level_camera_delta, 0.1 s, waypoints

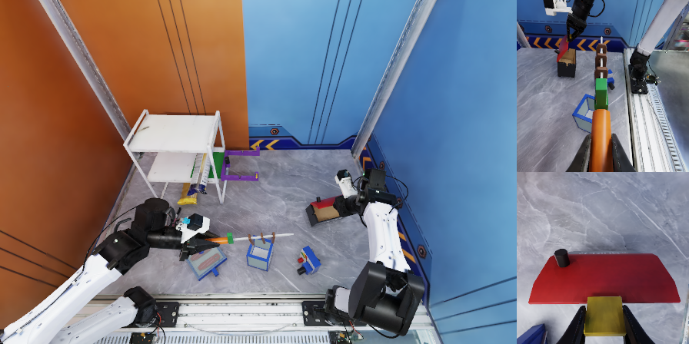R 291 706 442, -14 84 52, 96 0 26, 32. L -125 621 267, 92 38 7, 8 0 -100, 18. Camera 879, 0 76 64, 100 1 0

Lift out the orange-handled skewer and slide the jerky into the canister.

R502510505517497505468 L451545523499482507482
